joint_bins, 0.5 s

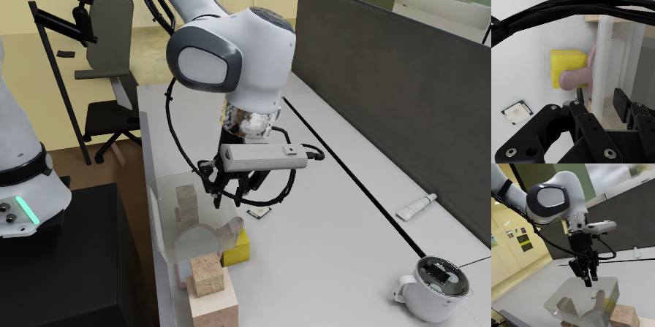R joints 8 10 -32 -139 4 135 -118, 395 -194 170, -20 0 -98, -98 -1 20, 40. Camera 283 -641 607, 25 76 -60, 95 -31 1

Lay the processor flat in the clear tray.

128 127 128 128 127 127 129 117
